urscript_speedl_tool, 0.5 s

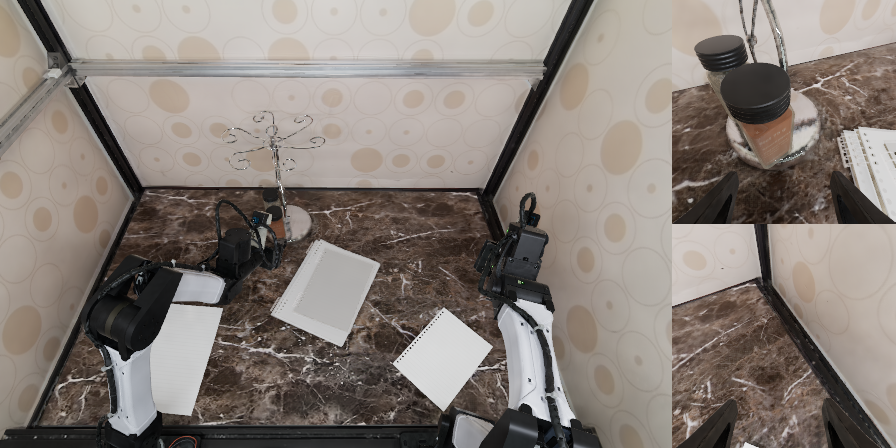R 378 664 462, 38 60 70, 88 0 -48, 65. L -162 806 612, 35 40 85, 92 -1 -38, 71. Camera 886, 1 77 64, 100 -1 0

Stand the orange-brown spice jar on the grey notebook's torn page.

speedl(in_tool([0.000, 0.000, 0.000, 0.00, 0.00, 0.00]), a=5) # right
rq_move(81) # right
speedl(in_tool([0.024, 0.004, 0.056, 0.08, 0.01, -0.02]), a=5) # left
rq_move(61) # left
